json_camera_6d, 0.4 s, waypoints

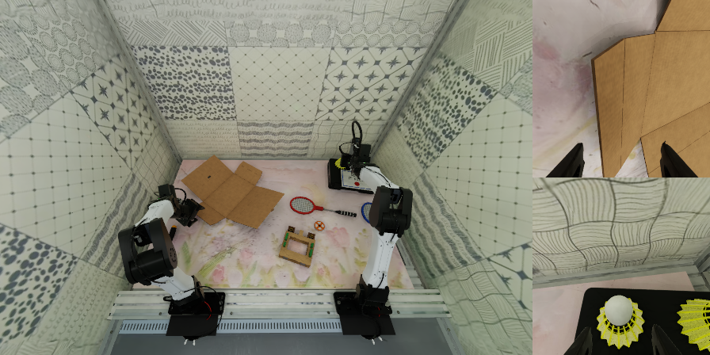R 426 -104 1014, 9 -30 95, 99 9 -7, 47. L -311 167 889, 32 23 92, 50 -87 5, 58. Camera 859, 0 -63 -77
{"right": {"position": [0.426, -0.104, 1.014], "rotation": [0.066, -0.951, -0.303, 0.994, 0.090, -0.065], "gripper": 0.047}, "left": {"position": [-0.311, 0.167, 0.889], "rotation": [-0.808, -0.442, 0.390, 0.497, -0.867, 0.046], "gripper": 0.058}}

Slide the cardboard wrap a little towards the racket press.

{"right": {"position": [0.429, -0.073, 0.952], "rotation": [-0.332, -0.888, -0.318, 0.903, -0.201, -0.380], "gripper": 0.038}, "left": {"position": [-0.309, 0.172, 0.900], "rotation": [-0.815, -0.436, 0.381, 0.490, -0.870, 0.051], "gripper": 0.058}}
